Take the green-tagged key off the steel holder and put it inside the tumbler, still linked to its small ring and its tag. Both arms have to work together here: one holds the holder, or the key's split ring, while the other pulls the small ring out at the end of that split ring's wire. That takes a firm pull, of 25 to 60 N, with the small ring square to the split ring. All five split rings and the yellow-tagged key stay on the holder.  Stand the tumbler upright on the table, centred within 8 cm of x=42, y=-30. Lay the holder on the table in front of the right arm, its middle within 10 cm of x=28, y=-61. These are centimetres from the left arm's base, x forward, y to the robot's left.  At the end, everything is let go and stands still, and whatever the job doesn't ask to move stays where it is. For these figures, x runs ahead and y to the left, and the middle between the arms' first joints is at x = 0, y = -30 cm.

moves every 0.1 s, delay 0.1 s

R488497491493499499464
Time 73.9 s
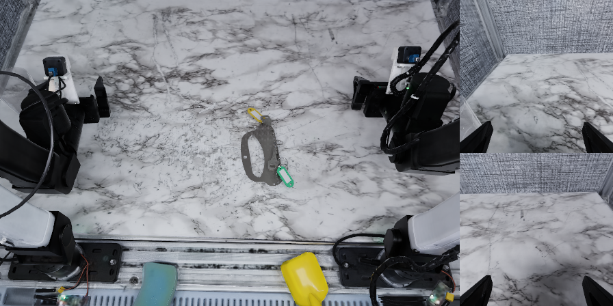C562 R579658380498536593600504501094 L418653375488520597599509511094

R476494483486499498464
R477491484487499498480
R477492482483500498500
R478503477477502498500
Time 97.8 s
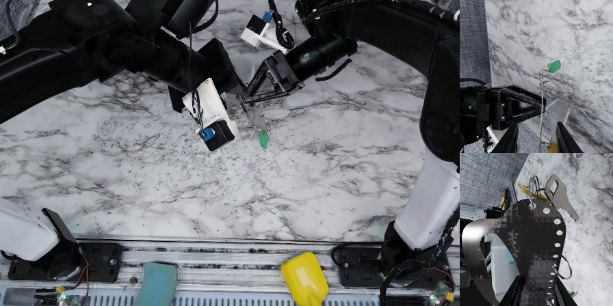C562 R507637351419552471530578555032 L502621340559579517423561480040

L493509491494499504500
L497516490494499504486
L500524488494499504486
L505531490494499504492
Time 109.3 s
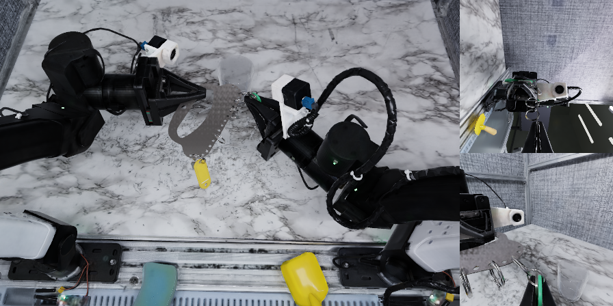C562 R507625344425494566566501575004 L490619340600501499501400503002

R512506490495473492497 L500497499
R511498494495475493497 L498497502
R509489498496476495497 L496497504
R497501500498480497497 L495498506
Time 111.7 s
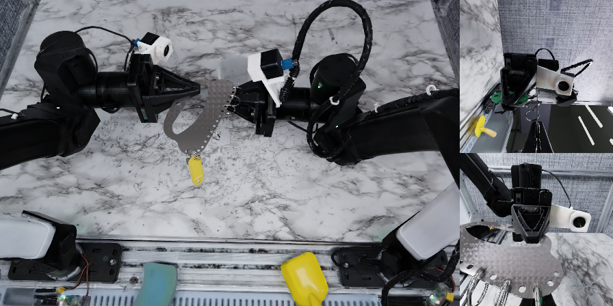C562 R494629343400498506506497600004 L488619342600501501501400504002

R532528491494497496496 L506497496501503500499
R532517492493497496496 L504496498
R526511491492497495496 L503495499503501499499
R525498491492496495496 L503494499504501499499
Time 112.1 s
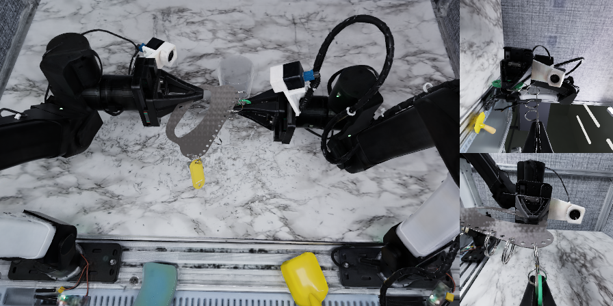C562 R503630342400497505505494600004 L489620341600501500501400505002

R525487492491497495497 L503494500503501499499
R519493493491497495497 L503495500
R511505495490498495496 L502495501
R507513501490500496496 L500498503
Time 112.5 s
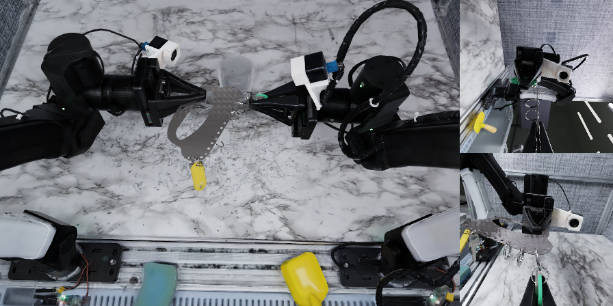C562 R508624339400498501502495600004 L490619339600500497500400502002

R506513503492501497496 L499499504
R506512503492501497496 L499499504
R506512503492501497496 L499499504
R506512503493501497496 L499499504
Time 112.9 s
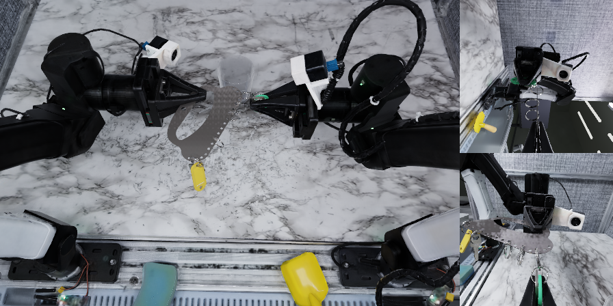C562 R508624339400498501501495600004 L490619339600500497500400502002

R506512503493501497497 L499499504
R508512503493501497497 L496499504
R514512503493501497497 L490499504
R519512503493502497497 L485499504
R524512504493502497496 L479499504
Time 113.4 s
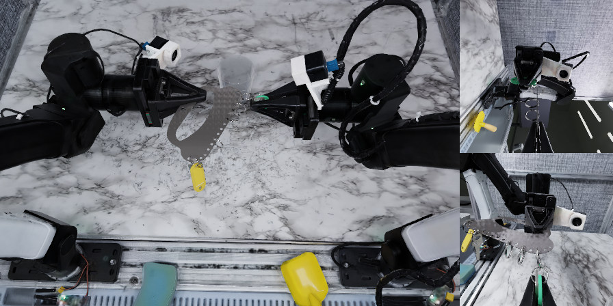C562 R508624338400498499499496600004 L490619339600500496500400503002

R527512506493504497496 L476499505
R529512508493505497496 L473499506
R529512510493506497496 L473499507501497500499
R529512511494506498496 L474499508501496500499
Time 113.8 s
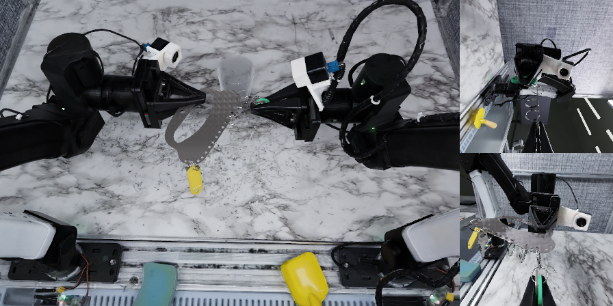C562 R508624337400499496496497600004 L490619337600500494501400503002

R528512512494507498496 L475499509501496500499
R514511499494501498496 L488501501
R506510491495497498496 L496505494498503501499
R509510492495498498497 L494505496
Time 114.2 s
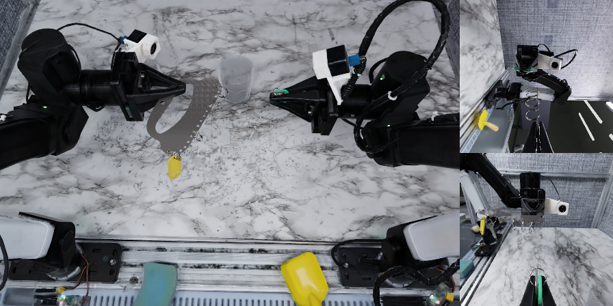C562 R516624341400499504504497600004 L482617341600500499500400501002

R510511493494498498496 L491505498
R511512494494499498497 L489506499
R510512494493498498496 L489508500497500501499
R509511493493498499496 L489508499496501501499
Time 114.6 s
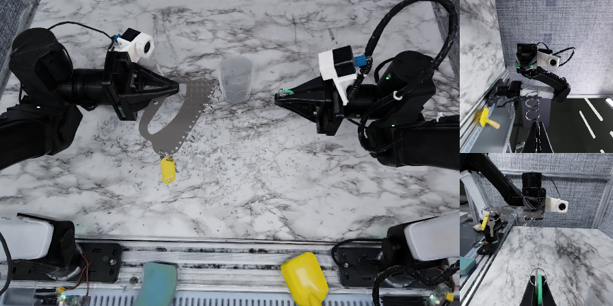C562 R519624341400500504504496600004 L478616341600499499499400499002

R509511493494498499496 L489508498496501501499
R508511493494499499496 L488507498496501501499
R508512495494499498497 L489507498496501501499
R508512495493499498496 L490508498496501501499
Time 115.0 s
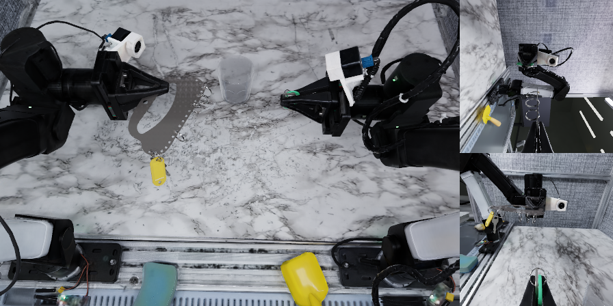C562 R521624341400499503503496600004 L474616341600500499500400499002

R507511495493499498496 L494508499496501500499
R506511495493499499496 L494507499496501500499
R506512495493499499497 L493507499496500500499
R507512495493499499496 L492507500495500500499
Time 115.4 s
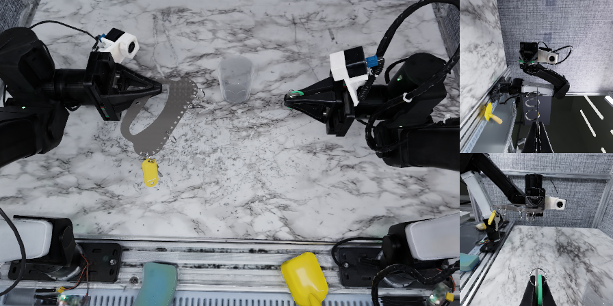C562 R523623340400499503503495600004 L472616340600500498500400498002

R500500500500500500496 L500500500500500500499
R500500500 L500500500
hold
R501502501
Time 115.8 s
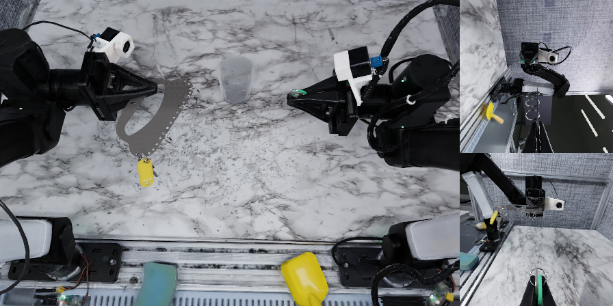C562 R523622340400499503503493600004 L471616340600500499499400496002

R501503501 L501502501
R500503501 L501502501
R500503501 L501503501497499500499
R500504501 L501503502497499500499
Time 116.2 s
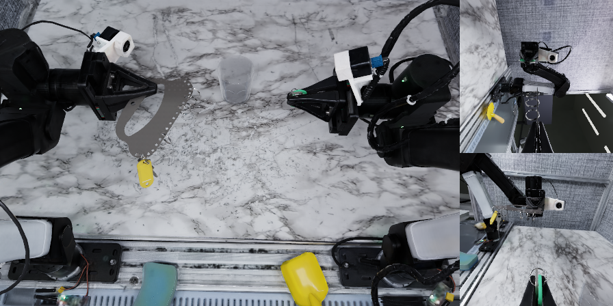C562 R523622340400499503503493600004 L471616340600500498499400495002

R501504501497501500496 L501503502497499500499
R501504501497501500497 L501503502496499500499
R500505501496501499496 L501503502496499500499
R500506501495500499496 L501504502496499500499
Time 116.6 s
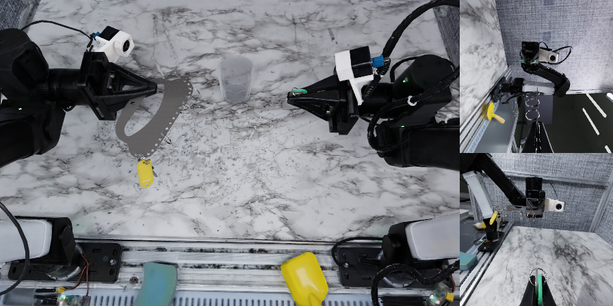C562 R523622340400498503503491600004 L471616340600500498499400495002

R500507501495501499496 L501504502496499500499
R501506502495501499496 L501504502496499500499
R501506501495501499497 L501504502496499500499
R501506501496501499496 L501504502496500500499
